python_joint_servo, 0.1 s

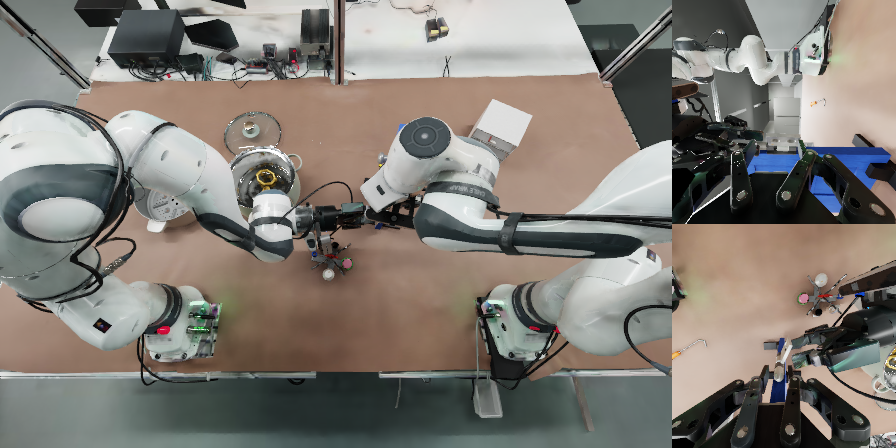R joints 47 -13 13 -137 -8 128 -100, 252 -118 265, 13 -3 -99, 21 98 0, 30. L joints -35 22 -23 -138 -148 111 -94, 241 -88 218, 6 -100 1, 0 -2 -100, 68. Camera -51 22 935, 35 1 -94, 0 -100 -1
right.servo_j([0.825, -0.218, 0.233, -2.388, -0.136, 2.227, -1.753])
right.gripper.move(0.030)
left.servo_j([-0.609, 0.390, -0.405, -2.414, -2.584, 1.939, -1.635])
left.gripper.move(0.068)

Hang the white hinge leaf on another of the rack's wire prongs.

left.servo_j([-0.612, 0.423, -0.406, -2.386, -2.585, 1.959, -1.612])
